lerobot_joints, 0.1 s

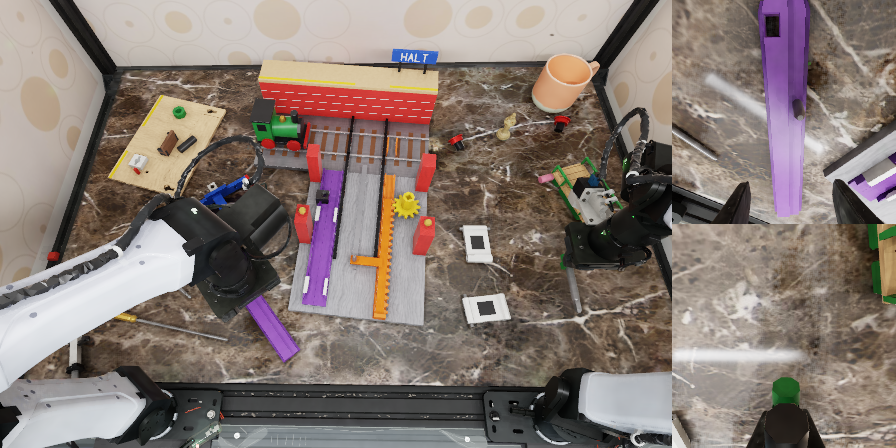R joints -18 87 52 -52 -1 -18, 240 -380 54, 4 2 -100, 0 -100 -2, 18. L joints -39 82 51 -58 0 -77, 176 164 65, -1 0 -100, 61 -79 0, 55. Camera -3 5 702, 43 3 -90, 1 -100 -3
{"right_j1.pos": -17.8, "right_j2.pos": 86.7, "right_j3.pos": 51.9, "right_j4.pos": -52.0, "right_j5.pos": -1.1, "right_j6.pos": -18.2, "right_grip.pos": 20, "left_j1.pos": -38.8, "left_j2.pos": 81.9, "left_j3.pos": 50.5, "left_j4.pos": -58.3, "left_j5.pos": -0.1, "left_j6.pos": -76.8, "left_grip.pos": 59}

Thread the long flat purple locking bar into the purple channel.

{"right_j1.pos": -18.0, "right_j2.pos": 87.5, "right_j3.pos": 51.6, "right_j4.pos": -50.4, "right_j5.pos": 0.3, "right_j6.pos": -18.1, "right_grip.pos": 0, "left_j1.pos": -38.6, "left_j2.pos": 82.0, "left_j3.pos": 50.8, "left_j4.pos": -59.2, "left_j5.pos": -0.3, "left_j6.pos": -76.9, "left_grip.pos": 60}
